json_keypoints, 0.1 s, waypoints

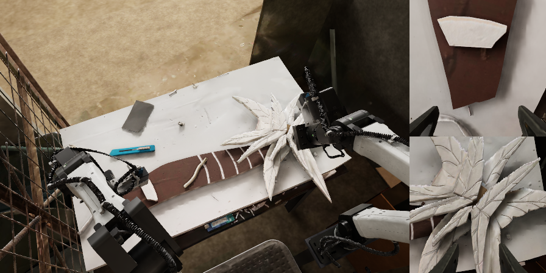R 285 -231 114, 44 -9 -89, -18 -98 1, 47. L 324 318 65, 1 -15 -99, -98 -18 2, 93. Camera 1 204 873, 45 -20 -87, -40 -92 0
{"right": {"points": [232.2, -220.3, 221.3, 290.9, -197.6, 113.7, 278.5, -263.9, 114.1]}, "left": {"points": [323.5, 336.6, 183.6, 268.6, 308.5, 66.2, 379.8, 328.5, 63.8]}}

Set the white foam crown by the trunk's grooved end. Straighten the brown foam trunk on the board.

{"right": {"points": [194.2, -222.6, 274.6, 246.9, -195.3, 164.8, 238.7, -263.3, 165.4]}, "left": {"points": [286.5, 324.7, 251.5, 242.1, 283.2, 133.5, 346.0, 329.2, 132.9]}}
